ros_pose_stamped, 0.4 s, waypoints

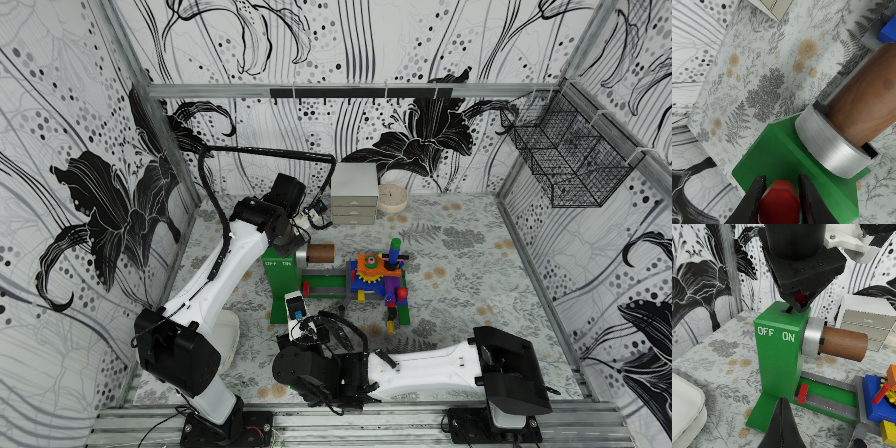R 191 144 229, 94 30 -17, 30 -95 1, 0. L 370 177 244, 50 1 -87, -71 -57 -42, 22. Camera -125 60 884, 64 -1 -77, -1 -100 0
right_pose: {position: {x: 0.1914, y: 0.1445, z: 0.2293}, orientation: {x: -0.755, y: -0.120, z: -0.638, w: 0.096}}
right_gripper: {position: 0.0000}
left_pose: {position: {x: 0.3700, y: 0.1770, z: 0.2442}, orientation: {x: -0.856, y: 0.447, z: -0.228, w: 0.123}}
left_gripper: {position: 0.0224}

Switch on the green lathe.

right_pose: {position: {x: 0.1914, y: 0.1444, z: 0.2291}, orientation: {x: -0.755, y: -0.120, z: -0.638, w: 0.096}}
left_pose: {position: {x: 0.3700, y: 0.1770, z: 0.2442}, orientation: {x: -0.855, y: 0.450, z: -0.228, w: 0.124}}
left_gripper: {position: 0.0076}
